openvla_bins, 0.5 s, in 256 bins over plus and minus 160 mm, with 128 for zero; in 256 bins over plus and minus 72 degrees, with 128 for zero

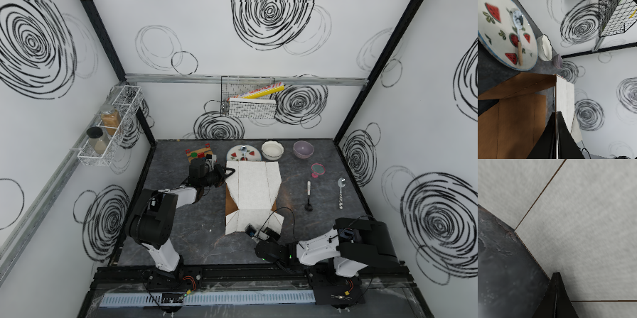R 82 308 852, -38 -25 89, 62 -79 5, 0. L -30 55 898, 80 -23 55, 34 -59 -74, 3. Camera 884, 2 -64 -77

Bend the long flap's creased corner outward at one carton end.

128 124 132 128 128 128 0 128 133 124 128 128 128 0
